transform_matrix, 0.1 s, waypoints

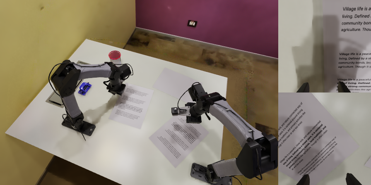R 225 -196 117, 9 16 -98, 94 30 13, 53. L 264 249 48, 3 1 -100, 2 -100 -1, 41. Camera -208 -71 916, 51 19 -84, 35 -94 1
right matrix: -0.314 0.945 0.090 0.225 0.942 0.298 0.157 -0.196 0.121 0.134 -0.983 0.117; gripper: 0.053
left matrix: 0.999 0.023 0.031 0.264 0.022 -1.000 0.007 0.249 0.031 -0.006 -0.999 0.048; gripper: 0.041

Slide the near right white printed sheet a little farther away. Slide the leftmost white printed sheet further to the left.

right matrix: -0.597 0.801 0.041 0.217 0.801 0.592 0.085 -0.161 0.044 0.084 -0.996 0.087; gripper: 0.048
left matrix: 0.999 0.033 -0.007 0.256 0.033 -0.999 0.010 0.248 -0.007 -0.010 -1.000 0.045; gripper: 0.040
